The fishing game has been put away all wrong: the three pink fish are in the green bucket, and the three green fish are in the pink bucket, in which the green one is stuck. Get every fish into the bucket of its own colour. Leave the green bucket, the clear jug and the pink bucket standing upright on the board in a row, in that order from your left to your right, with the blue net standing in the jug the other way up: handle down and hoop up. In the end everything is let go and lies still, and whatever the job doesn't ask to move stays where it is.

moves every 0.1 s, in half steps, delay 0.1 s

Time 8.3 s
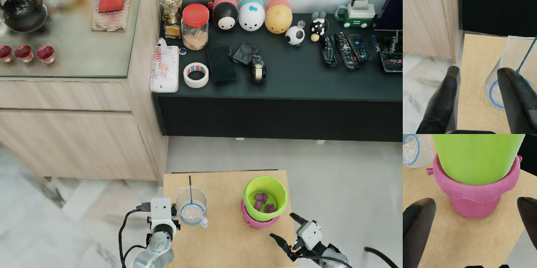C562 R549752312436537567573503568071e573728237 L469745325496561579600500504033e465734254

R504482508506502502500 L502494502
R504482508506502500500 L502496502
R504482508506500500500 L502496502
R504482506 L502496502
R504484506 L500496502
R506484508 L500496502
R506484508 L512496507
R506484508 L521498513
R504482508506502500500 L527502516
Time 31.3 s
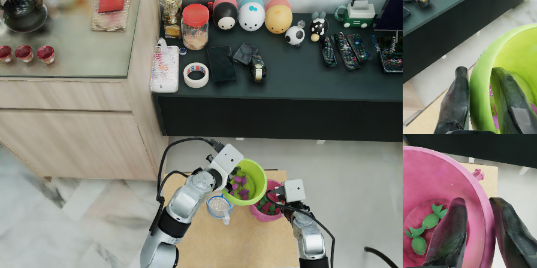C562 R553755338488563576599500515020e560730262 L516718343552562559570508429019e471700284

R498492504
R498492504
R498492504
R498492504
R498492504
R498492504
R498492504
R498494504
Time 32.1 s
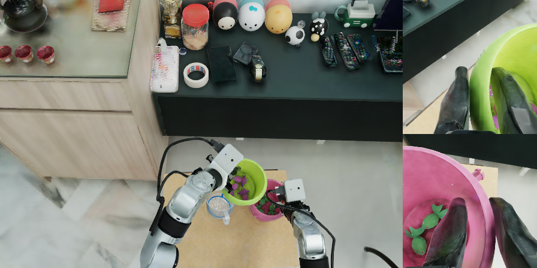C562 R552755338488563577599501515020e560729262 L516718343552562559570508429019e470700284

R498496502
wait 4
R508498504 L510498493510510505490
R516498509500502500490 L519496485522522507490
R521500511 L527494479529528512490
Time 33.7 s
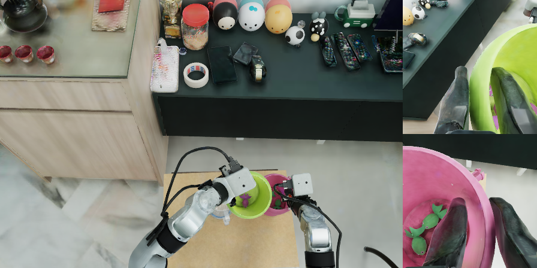C562 R559754342489563577599502513019e563726265 L524718335563549560543543420019e463706281

R518502507 L519496481524516507490
R520502507 L519500477526518507490
R520502505 L517500479524516505490
R520502507500504498490 L517500479524516505490
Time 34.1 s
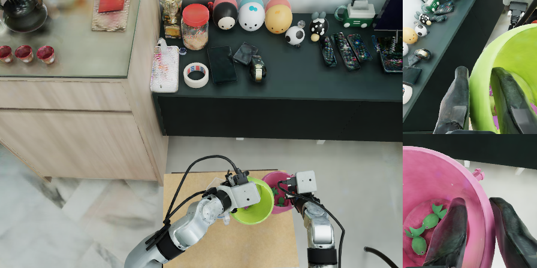C562 R561753343490564576599502512019e563725266 L526719332567544560533554423019e461708280

R518502507 L517502479526514505490
R520500509 L515504479526514505490
R522500507498502498490 L517504477526514505490
R522502507 L517504479526514505490
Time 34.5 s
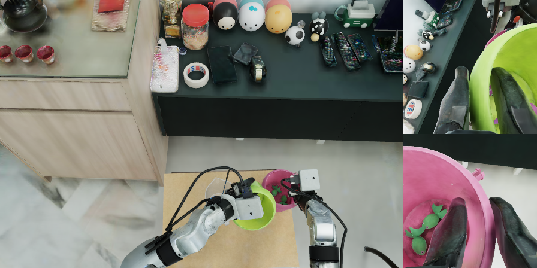C562 R563753344490564577599503510019e564724268 L529720328571539559524566428019e459710278

R520502507498504498490 L515508477528514506490
R514502505 L509504486520508503490
R514502505 L511504485518508501490
R516500505 L513504483520508501490
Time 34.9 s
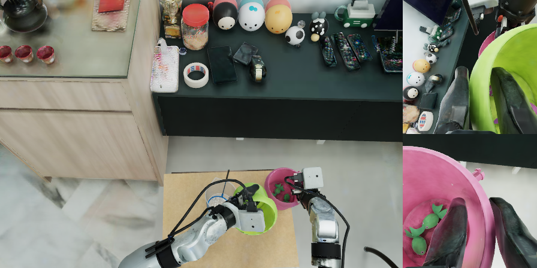C562 R565754345491564576600503509019e564722269 L531722324574535558516575435019e458711277

R518500507 L513510479524512503490
R514500505498502496490 L509506484520508503490
R516502505 L509506484520508503490
R516502505 L511508483522508503490
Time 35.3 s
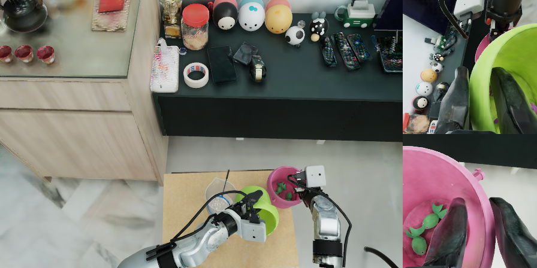C562 R567753346492564576600503508019e564721270 L533724320576530557510582444019e457712276

R518502505 L513512479524510503490
R516500505498502496490 L511508483520508503490
R516500505 L511508485520508501490
R516500505 L511512483522508501490
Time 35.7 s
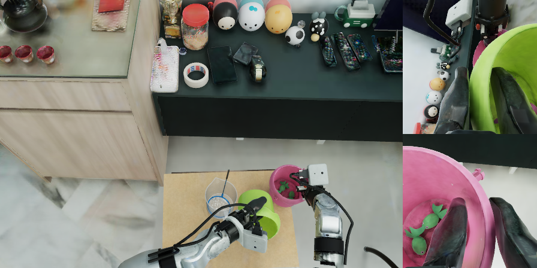C562 R569753348493565576600503507019e564719271 L536727316579525555504589455019e456714275

R518502505498502498490 L511518483526508503490
R516502505 L509514486522504503490
R516502505 L511516489520504501490
R516500505498502496490 L513518489522504501490
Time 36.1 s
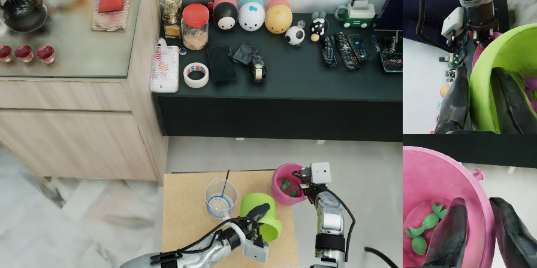C562 R571753348493565576600503506019e564718273 L537729314581520555500594465019e457715274

R518500505 L515522487524506503490
R516500505 L513520489522506503490
R512502503 L513522491520504501490
R508502500 L515524491522504501490
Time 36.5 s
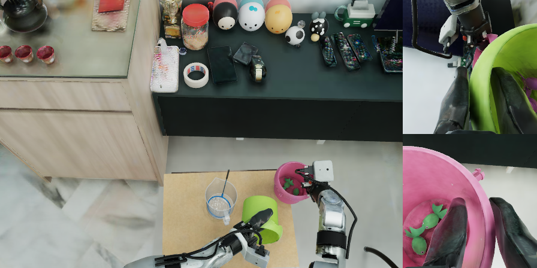C562 R573753349494565576600503505019e564716274 L539733312583516554496597478019e458717274

R506500498 L515526491522504501490
R504500500 L515526491522504503490
R504498500 L514526493522502501490
R504500498 L514528495522502501490
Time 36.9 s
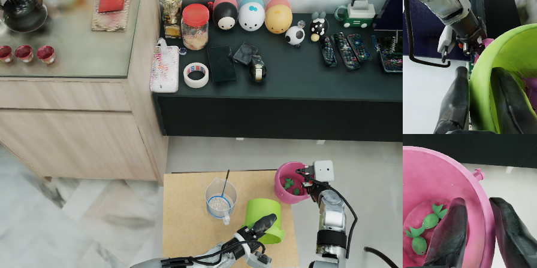C562 R573753349494565576600503505019e564716274 L542738310584509553494600492019e462719273

R504500498 L514530497522500501490
R504500498 L514530497522500503490
R506502498 L510522497516500501490
R506504498 L508524496516500501490
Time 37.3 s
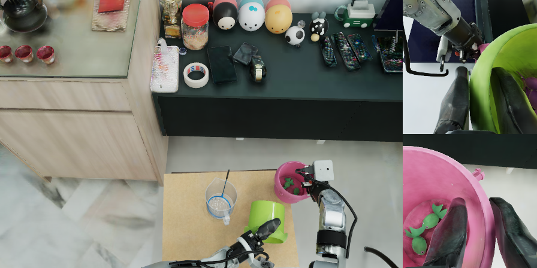C562 R573753350494565576600503506019e564716274 L545742309585505553493600503019e466721272

R506504498 L510526497518500501490
R504500498 L516530495520502503490
L514532497520500503490
L510528497516500503490
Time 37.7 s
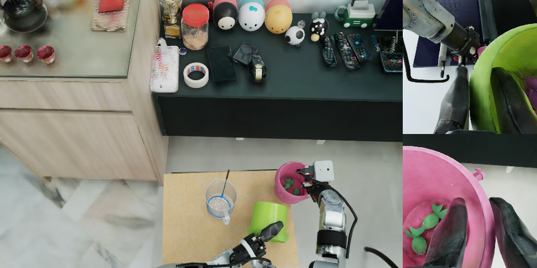C562 R573753350494565576600503506019e564716274 L547747308585499552492599515018e470724270

R506504498 L505526490526498505490
R506504498 L501526482536498508490
R506504498 L501518484528498508490
L499518486530498510490
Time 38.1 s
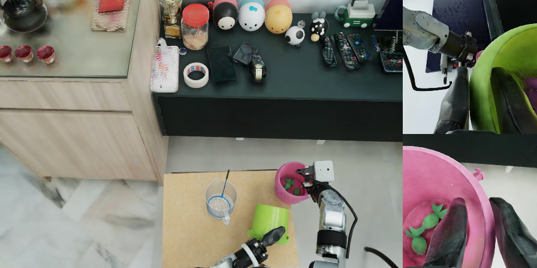C562 R573754349494565576600503505019e564716274 L548750306585495552488595529018e474726268

L499520482533496510490
L499520484528498508490
L497518488527498512490
L499518486529496516490
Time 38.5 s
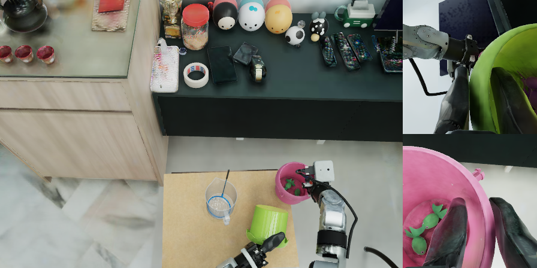C562 R574754349495566575600502505019e564716274 L547753304585491552482587545018e477728265

L499520482531496520490
L497520484533496522490
L493516486529498524490
L491514483525498523490
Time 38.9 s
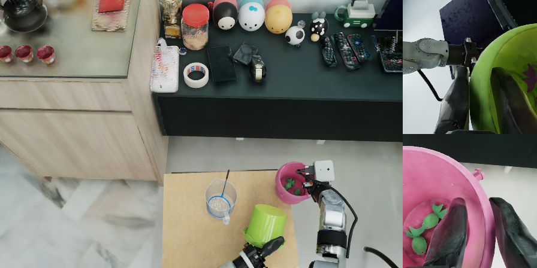C562 R574753349495566575600502506019e564716274 L546756303585493553470575559018e477728264

L491508481521500519490
L491502481521500517490
L489500485519500513490
L489498487517500511490
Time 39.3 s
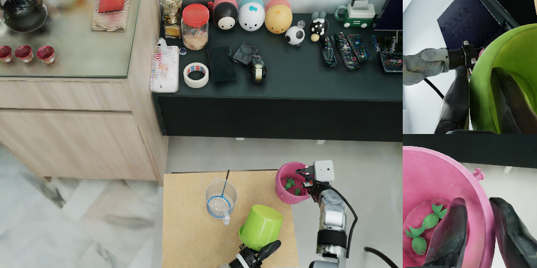C562 R574753349495565575600502506019e564716274 L544756301585496553463566565018e475728264

L495498488512502507490
L495496490510502503490
L493496490508502500490
L490494491508500500490
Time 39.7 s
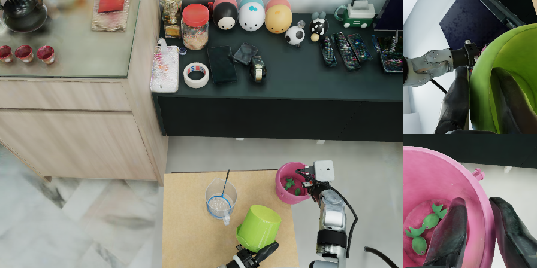C562 R574753349495565575600502506019e564716274 L542755301585495553461560569018e473728265

L493496490508500500490
L496498492506500500490
L496498494
L494498494504502498490
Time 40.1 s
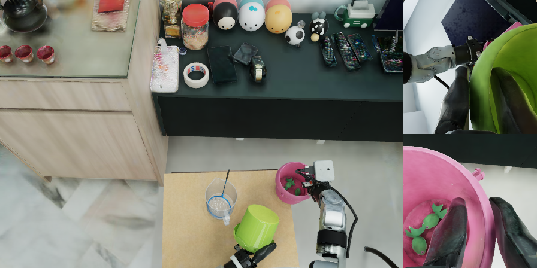C562 R574753349495565575600502506019e564716274 L540755300585493553460558571018e472728265

L494498492e493508488
L494496494504502496490
L496496496504500496490
L498498496
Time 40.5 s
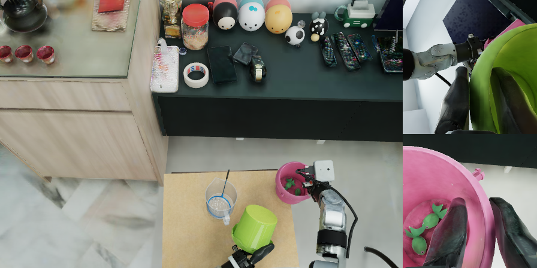C562 R574753349495565575600501506019e564716274 L539754300585491552462558572018e471729264

L496500494504500496490
L496498494
L496498496
L496498496502500496490
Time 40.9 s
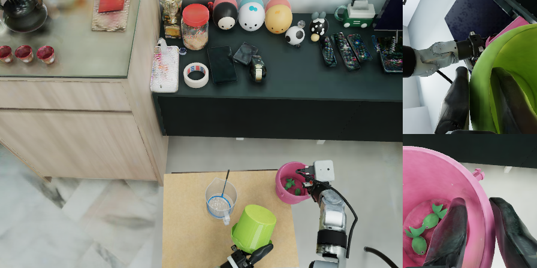C562 R574753349495565575600501506019e564716274 L538754300585490552462558573018e470729264

L496498494
L496498496502500494490
L496498498
L494500498502500496490
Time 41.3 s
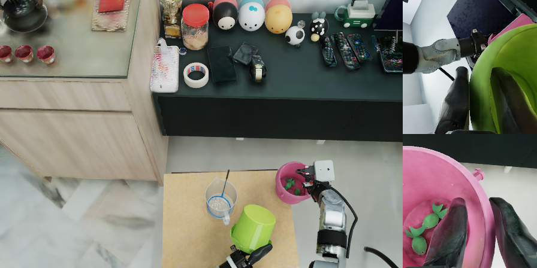C562 R574753349495565575600501506019e564716274 L538753300585487551465558574018e470729263

L494500496
L496502498
L498504498
L500502496
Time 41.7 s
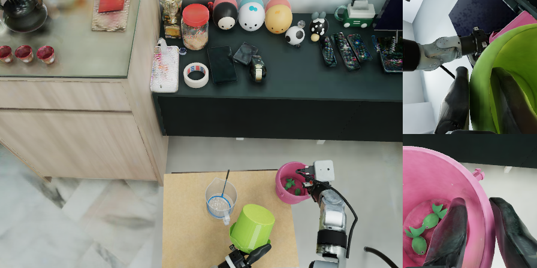C562 R574753349495565575600501506019e564716274 L537752300585485551465557574018e470730263

L500504496
L500504496
L500504496
L500504496
L500504496
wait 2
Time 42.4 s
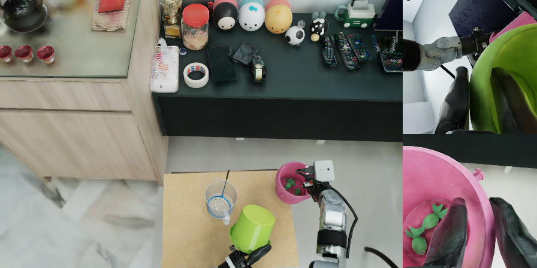C562 R574753349495565575600501506019e564716274 L537753299585485551465557574018e470730263

hold
hold
R492494498502496496490 L496488498496500496490
R486490493502492492490 L492478496490500491490
R482486491505490490490 L490468491487502489490
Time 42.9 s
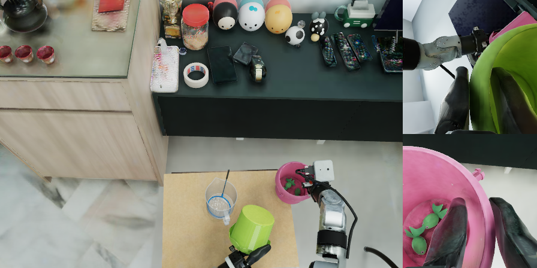C562 R572752349494565576600498509019e565717273 L536751299584485552466561572018e468729263

R482486491505490490490 L492464492487502489490
R482486493505488490490 L492462492487504487490
R486488493502490492490 L496470492489504489490
R486490491502490492490 L494470494489504489490
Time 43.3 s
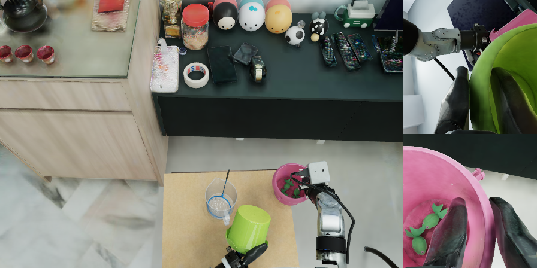C562 R570750348494563578599492514019e566719271 L534747298584484552470567568018e463727265

R485490489504490492490 L492468496489502489490
R483488489505490490490 L490464495487504489490
R483488489505490490490 L490462497487502489490
R483488489505490490490 L492460496487504487490
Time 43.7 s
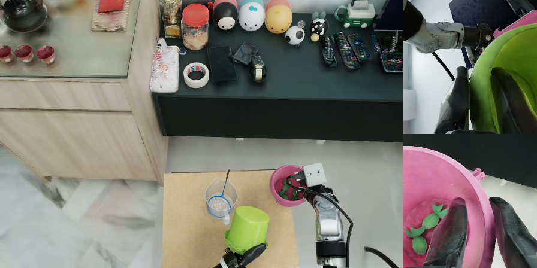C562 R567747347492561579597487520019e567720269 L532742297583483553475573563018e459725266

R486492491502492492490 L494468496489502489490
R486490491504492492490 L492468498489502489490
R487490489505490490490 L488468499487502489490
R485488487505490488490 L484464501485502489490
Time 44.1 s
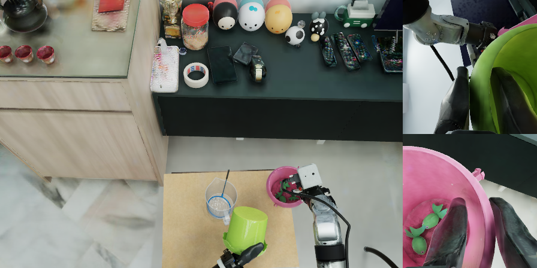C562 R564745345490559580595481526019e568721267 L530738297583483553480579557018e456723267

R483488487505490488490 L486464499485502487490
R483488487505490488490 L486462497485502487490
R493492490502494492490 L492470498491502489490
R493494488504494492490 L488474501488502491490
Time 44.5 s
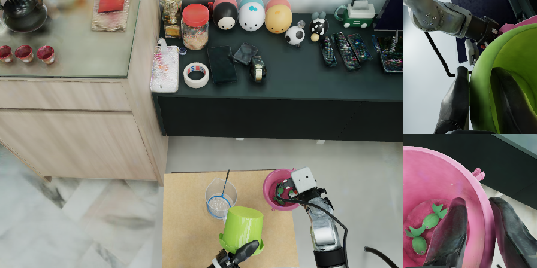C562 R560742344488557581591474532019e569721265 L527733296582483555484585550018e451721267

R489494485505492490490 L484474505486500491490
R483492483505488488490 L478470507485498489490
R481488485507488488490 L480466505485498487490
R485492485505490488490 L480470505485500489490
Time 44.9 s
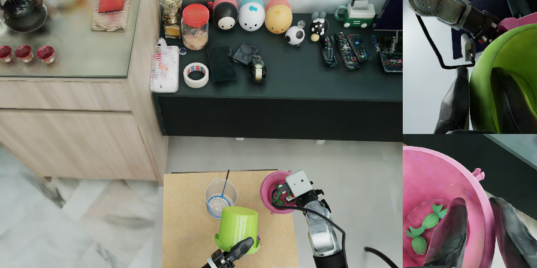C562 R557741341485555582587468538019e570722263 L523730298580484558487590542018e447718266

R485494483505490490490 L478474505485500489490
R485496481505490490490 L478478507484498491490
R481496479505488490490 L475478511485496489490
R481494481507488490490 L473480511485496489490
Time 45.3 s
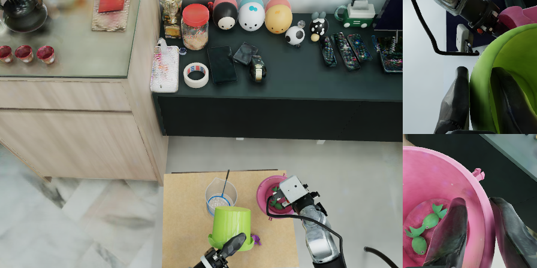C562 R552739338481553582581461544019e572722261 L518728300578488562490594532018e443715265

R483494483507488490490 L475480511484496491490
R481496481506488492490 L475480509484496491490
R481496481506488492490 L475480511485496489490
R479498479504486492490 L473482511485496489490
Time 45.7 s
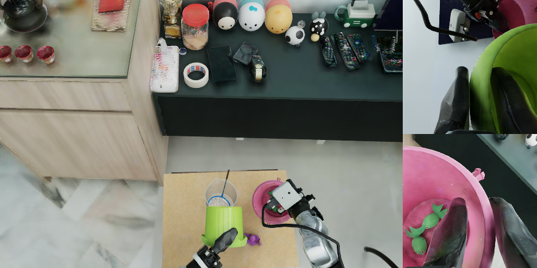C562 R549738335477552582575456549019e573722259 L513727302575491566492597523018e439712263

R479498479504486492490 L473480511485496489490
R481500479504488492490 L475480511487496489490
R481500479506488494490 L477482511487494489490
R483502479506488494490 L477482511487494489490
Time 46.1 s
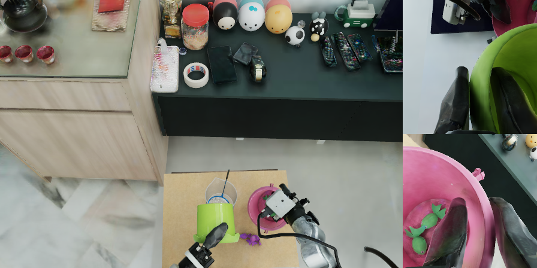C562 R544738332471551581568451555019e575722257 L508725304572494569496599513018e436709261

R481502477506486494490 L475482513487494489490
R481500477504486494490 L477482513487496489490
R479500477504486494490 L477484513487496489490
R487502485504492496490 L486486507490498491490e489492485
